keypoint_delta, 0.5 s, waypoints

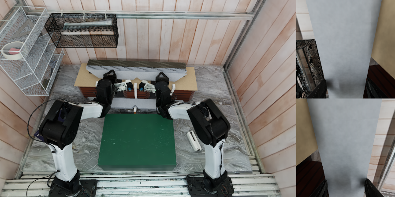R 81 739 638, 4 17 98, 2 -99 17, 59. L -180 739 649, 5 17 98, -2 98 -17, 59. Camera 898, 1 83 56, 100 -1 0

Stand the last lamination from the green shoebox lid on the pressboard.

R498501505502485505499504498 L498502502497487504496506499
